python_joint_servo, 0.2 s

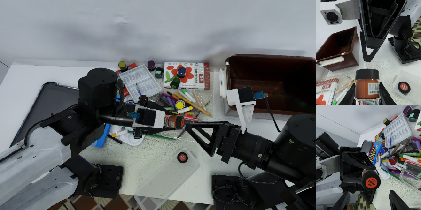R joints 24 19 21 -27 -39 46, 138 -60 202, 39 87 -32, 31 -45 -84, 59. L joints -27 58 23 3 59 44, 155 -4 179, -1 -96 -27, -96 9 -27, 32. Camera 50 2 557, 36 8 -93, 8 -100 -5
right.servo_j([0.422, 0.326, 0.373, -0.472, -0.679, 0.810])
right.gripper.move(0.059)
left.servo_j([-0.478, 1.006, 0.397, 0.052, 1.035, 0.774])
left.gripper.move(0.032)

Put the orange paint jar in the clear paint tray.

right.servo_j([0.445, 0.499, 0.448, -0.466, -0.687, 0.783])
right.gripper.move(0.060)
left.servo_j([-0.478, 1.006, 0.397, 0.051, 1.035, 0.774])
left.gripper.move(0.026)
